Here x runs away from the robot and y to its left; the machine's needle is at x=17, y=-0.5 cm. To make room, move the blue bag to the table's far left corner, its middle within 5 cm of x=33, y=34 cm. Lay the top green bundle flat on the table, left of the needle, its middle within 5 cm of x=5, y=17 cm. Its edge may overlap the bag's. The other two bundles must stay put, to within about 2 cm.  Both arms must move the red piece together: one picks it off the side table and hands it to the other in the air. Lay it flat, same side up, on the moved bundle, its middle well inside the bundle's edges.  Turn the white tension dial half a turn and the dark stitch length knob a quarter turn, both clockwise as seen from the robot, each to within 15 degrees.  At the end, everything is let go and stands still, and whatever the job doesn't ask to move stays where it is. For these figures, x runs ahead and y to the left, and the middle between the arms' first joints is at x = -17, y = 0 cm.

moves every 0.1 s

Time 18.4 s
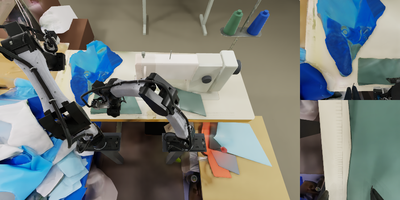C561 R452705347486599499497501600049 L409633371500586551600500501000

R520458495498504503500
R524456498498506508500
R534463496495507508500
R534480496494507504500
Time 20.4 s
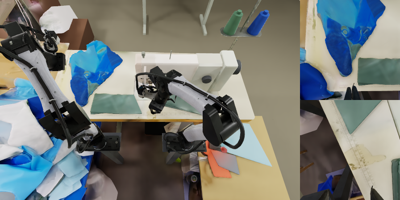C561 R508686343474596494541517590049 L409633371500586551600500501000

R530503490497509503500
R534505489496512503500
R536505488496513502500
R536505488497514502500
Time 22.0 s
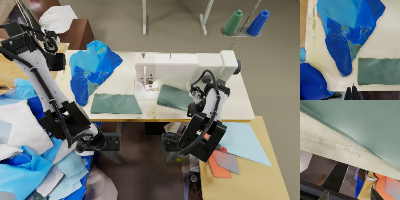C561 R558693340480598508595517524050 L409633371500586551600500501000

R537515481495521498500
R536515479495520499500
R522512483496513500500
R521512483496513500500
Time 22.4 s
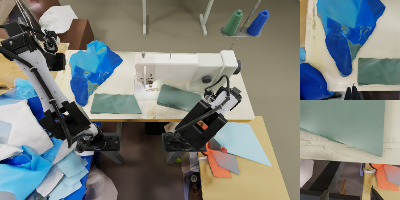C561 R572697336486599508599515498050 L409633371500586551600500501000

R525512483497515500500
R520511484497513500500
R522511483497513500500
R527512482497516499500
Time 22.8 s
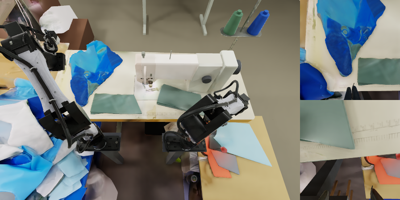C561 R581700331488599508597513480050 L409633371500586551600500501000

R524511484497514500500
R525510483497514499500
R530510482498516498500
R528509483498515498500
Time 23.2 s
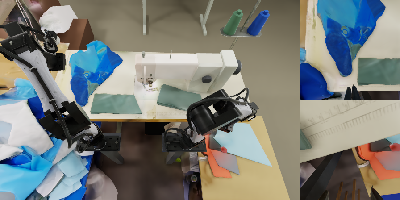C561 R590705326490599507593512464050 L409633371500586551600500501000

R526511481498516499500
R528514479498518498500
R525513481498517498500
R523515479497517499500
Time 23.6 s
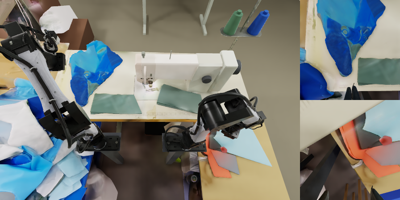C561 R598710321493600506586509451050 L409633371500586551600500501000

R526517478497519499500
R524516479497518499500
R522518479497518499500
R523522478497518499500
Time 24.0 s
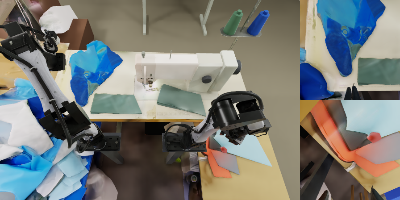C561 R607717315497600504575505435050 L409633371500586551600500501000

R522523478497518499500
R517528481496516500500
R515531484496515500500
R513533485497514500500
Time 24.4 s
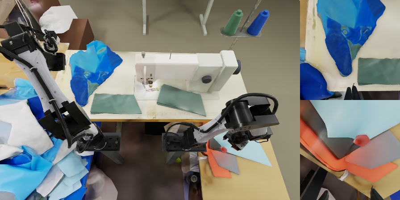C561 R614728311499600502565502424050 L409633371500586551600499501000

R508524487497512501500
R503521491498508501500
R502519494499505500500
R500520495500503501500
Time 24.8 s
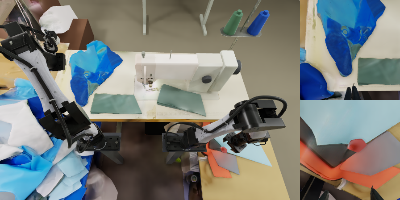C561 R616735309500600500560500420050 L409633371500586551600499501000

R497518495500503501500
R496515496
R495512496
R493511496500502503500
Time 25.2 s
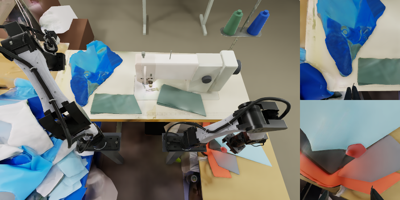C561 R617740309501600500560500420050 L409633371500586551600499501000

R492511496500502503500
R493511496500502502500
R495510496
R494507496
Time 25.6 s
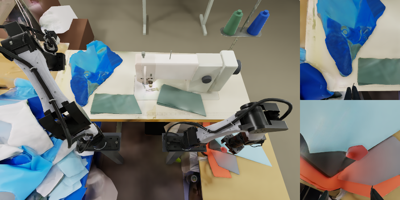C561 R617743309500600500560500420050 L409633371500586551600499501000

R493505496500502502500
R494503496
R494502496
R493502496500502502500
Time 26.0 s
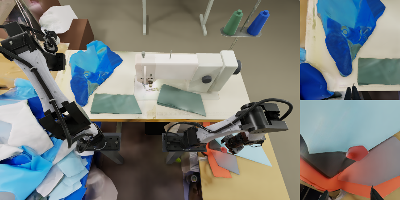C561 R617744309500600500560500420050 L409633371500586551600499501000

R493502496500502502500
R493502496
R493502497
R494501499
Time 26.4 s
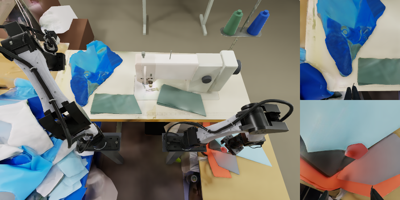C561 R616744308500600500559500419050 L409633371500586551600499501000

R496501500
R498500500
R498500500
hold
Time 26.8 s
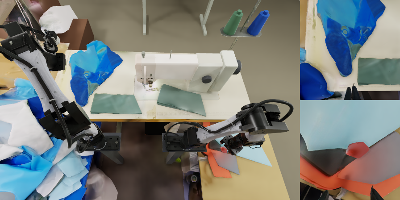C561 R616744308499600500558501419050 L409633371500586551600499501000

hold
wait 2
R503507500501508501500
R506514499502516501500
R511519499502523500500
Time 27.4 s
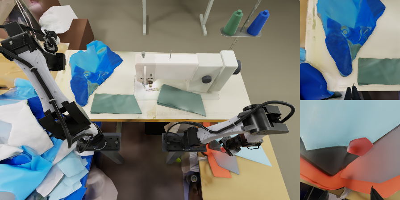C561 R613748307495600500551503414050 L409633371500586551600499501000

R520518499502526497500
R523517501503527496500
R522517501504527497500
R518511503504521497500
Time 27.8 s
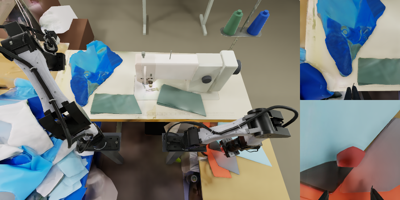C561 R616754306495600501528502404050 L409633371500586551600499501000

R516510504504515497500
R516509505503510496500
R515510504503507497500
R513508504503505497500
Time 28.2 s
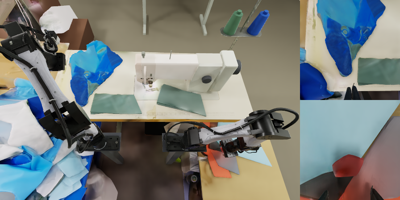C561 R617758306495600502517503402050 L409633371500586551600499501000

R514507504503504496500
R515507504503504496500
R514508503502504497500
R514506503502503497500
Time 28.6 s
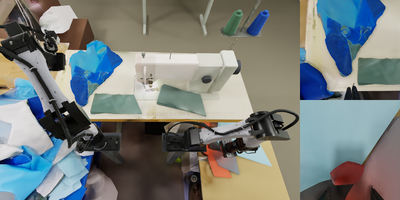C561 R617760307496600503514503401050 L409633371500586551600499501000

R514503503502502497500
R514500503502501496500
R514499503502501496500
R513499503502501496500
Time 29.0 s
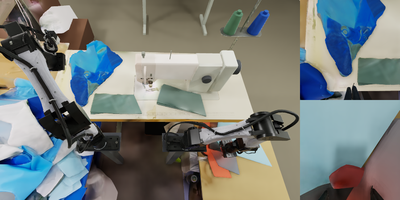C561 R618761307496600503513503401050 L409633371500586551600499501000

R512499503502501497500
R510499503502500497500
R506500502
R502500501
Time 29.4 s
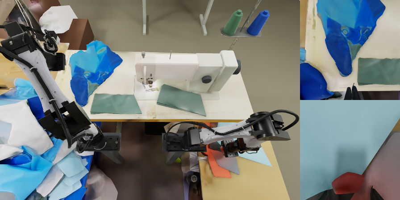C561 R621761307499600504512505401050 L409633371500586551600499501000

hold
hold
hold
R502501501500501501500
R503502502
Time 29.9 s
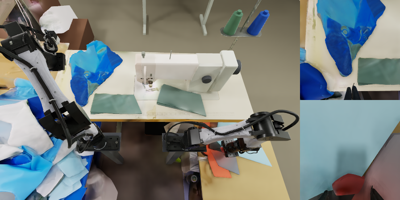C561 R622761308499600505512505401050 L409633371500586551600499501000

R502504502
R498506502
R496506502
R497504502
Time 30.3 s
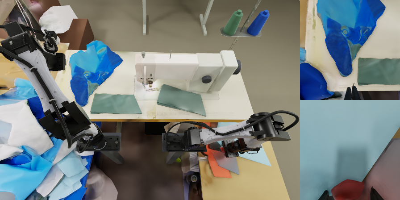C561 R622763308499600505511505401050 L409633371500586551600499501000

R497504502
R497504502
R497504502
R497504502
R497503502
R497503502
R497503502
R497503502
R497503502500501501495
R497503502500501501495
R497503502499501501493
R497503500498501501493
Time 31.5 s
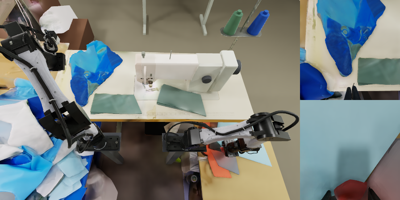C561 R622763308499600507511507401043 L409633371500586551600499501000

R497503500498500501493
R497503498498500501493
R497503497497500501493
R497503497496500501493
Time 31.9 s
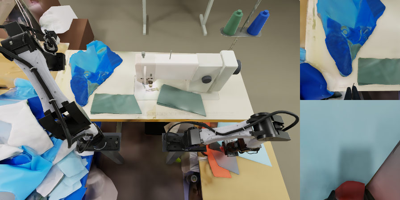C561 R622763309499600509510509401032 L409633371500586551600499501000

R497503496496500501493
R497503496496500501493
R497503496496499501495
R497503496496499501495
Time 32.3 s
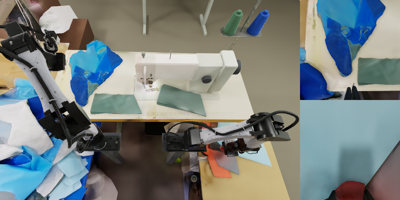C561 R622763309499600509509509401032 L409633371500586551600499501000

R497503496496499501506
R497503496496499501500
R497503495496499501500
R497503495496500501500
R497503495496499501500
R497503496496499501500
R497503496496499501500
R497503495496500501500
R493489491496500501500 L500500500500500501524
R488476487496500501500 L500500500500500500524
R484462488496499503500 L500500500500500500515
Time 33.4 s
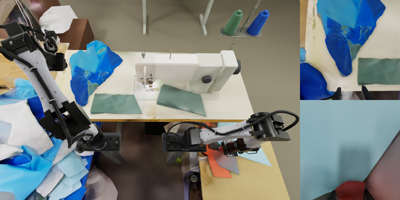C561 R619761308496600507509508401032 L409633371500586551600499501023

R487451490496498502500
R497452494497497499500
R495453499498496500500
R488455504498495502500
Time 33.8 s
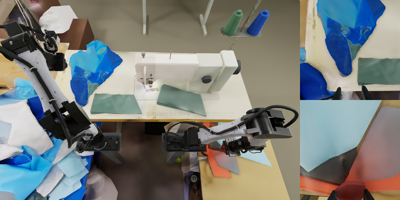C561 R615747307491599505509506401032 L409633371500586551600499501023

R485453508498495503500
R492463507498495501500
R491465510499495500500
R486463512499496502500
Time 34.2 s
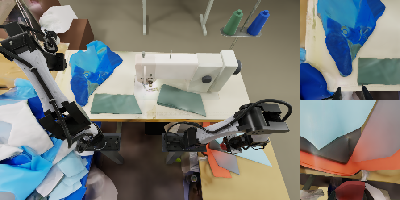C561 R611736309485599504513506401032 L409633371500586551600499501023

R484457515499496502500
R490466512499497499500
R488468513499497499500
R481466516499497502500
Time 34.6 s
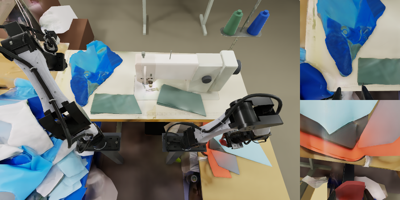C561 R606726313481598502516506401032 L409633371500586551600499501023

R477462519499497502500
R485470515
R483472516500499499500 L513506498499500497500
R476471518500498501500 L526512497498499493500
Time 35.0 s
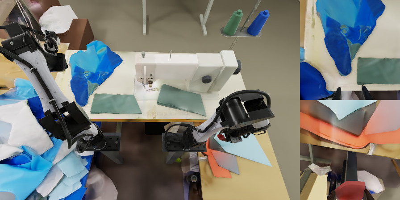C561 R601716317478598500519504402032 L410634370502586550600498501023

R472467521500498502500 L536516495497498491500
R479474517 L529511497499498493500
R477477518501500500500 L529512496499497492500
R473477521501499501500 L532514496498497491500
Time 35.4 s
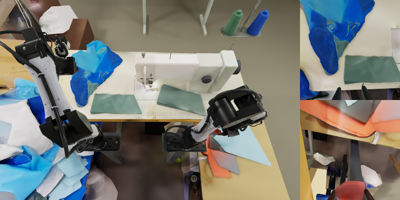C561 R595710322476597498522503402032 L419638369507587549600491502023

R467474525501499502500 L538518494497497489500
R474480519 L529512496498497491500
R472482519502501501500 L529513494498497490500
R467483520502501502500 L533514494498497489500
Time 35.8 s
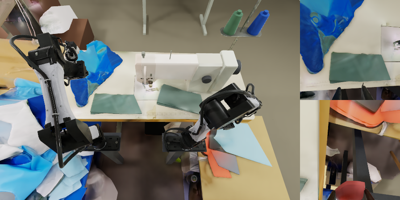C561 R586702329474597496525502403032 L430644368515587546598481504023

R460481523502500503500 L540518492497498487500
R467486516502501503500 L531512494498498490500
R465488514501502504500 L531512493497497489500
R459488513501502505500 L534514493497498488500
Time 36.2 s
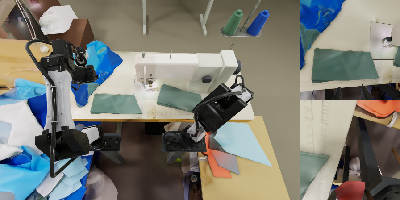C561 R577698335472596495528503404032 L440649366523586545596472505023

R453486515501501505500 L539518490496498486500
R463489511501502504500 L530513492497498489500
R462490509500503505500 L531513490496498488500
R457491507499503506500 L534514490496498488500
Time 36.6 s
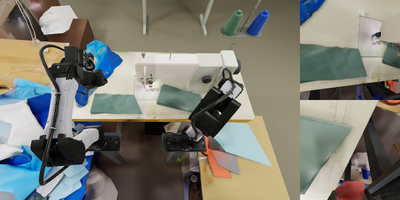C561 R568695339470595494529503404032 L449653364531585544593463507023

R451489508500502506500 L540518486495499486500
R461491505500503505500 L530513489495498488500
R461492503499504506500 L529513488494497488500
R457492502498503507500 L533514487495498487500
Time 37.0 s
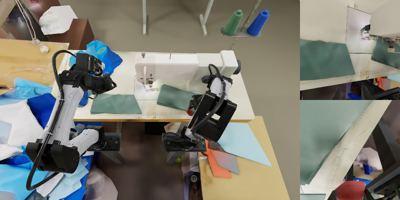C561 R556693342466594493531504405032 L459658361540582542588453508023

R450490502499502507500 L538518483494499486500
R460491500499503506500 L529513486494498488500
R460491499498504507500 L528513485492498488500
R458491498497503507500 L531515484492499487500
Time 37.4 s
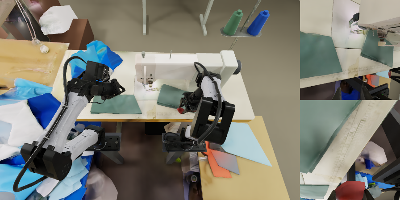C561 R542690344462592490533503406032 L470664357551577539581442509023

R452489499498502508500 L536518480492500486500
R463490499499503507500 L528514483492499489500
R463489501499504507500 L526513482491498488500
R460488502499503507500 L528514482492498487500
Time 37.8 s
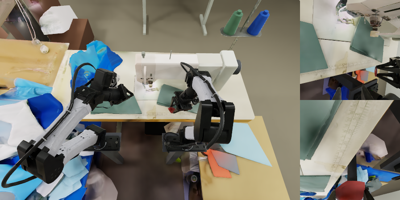C561 R532689344458590487533502406032 L479668354559572536574433511023

R455486502499502508500 L531516478491499487500
R464486503499503507500 L524514481490499490500
R468486503499503506500 L518512484491498491500
R471487503498502506500 L515510487493498492500
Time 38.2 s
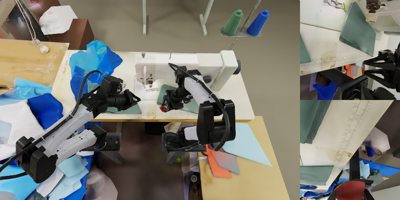C561 R519687345454588485534502406032 L488672348570564532563424515023

R473488502498502506500 L514509487494499493500
R477489502498502505500 L511508489494499495500
R480489501499501504500 L509507491495499496500
R483490501500501504500 L507506492496500497500
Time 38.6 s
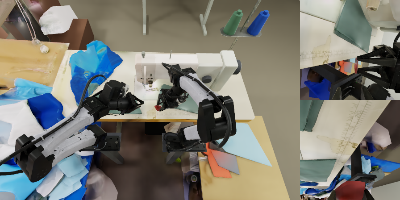C561 R514686345452586483533500406032 L492673345574561529558421518023

R485491501500501504500 L506506493497500498500
R486491500500500504500 L506506494498500498500
R486491500500500504500 L506505494498500498500
R485491501501500504500 L506505494498500498500
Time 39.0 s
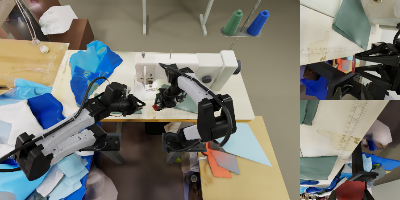C561 R510685346451585482533499405032 L494675344576559527555419520023

R488491500501500504500 L504505495
R491492499501499503500 L502504497
R494492499501499503500 L501503499
R494492500501499503500 L501502499
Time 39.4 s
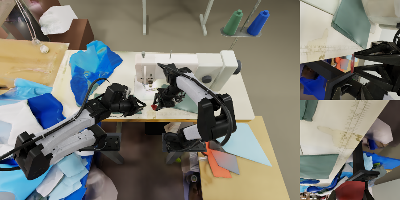C561 R509685346450585482532499405032 L495675343577558527554419522023

R494492500501499503500 L501502499
R495493499502499503500 L501502499
R496494498
R498495498
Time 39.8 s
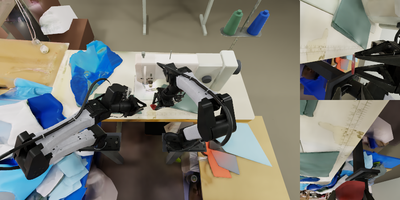C561 R508684346449584482533500406032 L495676343577558527554419521023

R499496499
R499497499
R500499499
hold
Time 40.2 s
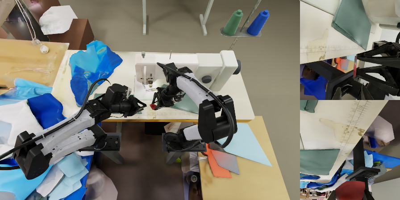C561 R508683346448584483533502406032 L495676343577558527555419521023

hold
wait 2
L504499503501500499500
L508499507502501498500
L510502507
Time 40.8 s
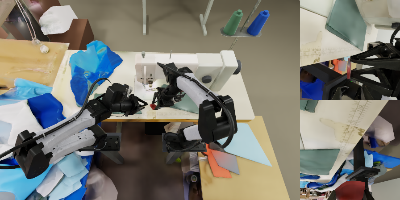C561 R508683346448584483533502406032 L497674344578555529552417518023

L509509505
L509511503
L508510503
L505508502
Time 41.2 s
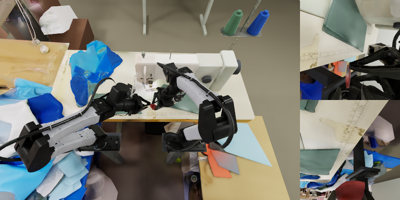C561 R508683346448584483533502406032 L500676346579555528552417517023

L504507502
L505507502
L506506502
L505508502
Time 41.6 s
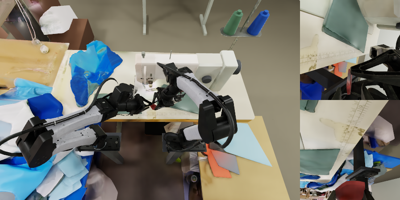C561 R508683346448584483533502406032 L502678346578556527553417518023

L505508503
L503506502
L501505501
L500503500
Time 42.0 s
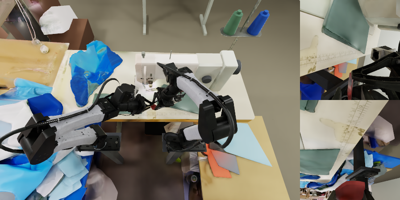C561 R508683346448584483533502406032 L503679347578556527553417518023

L500502500
L500502500
L500502501
hold
hold
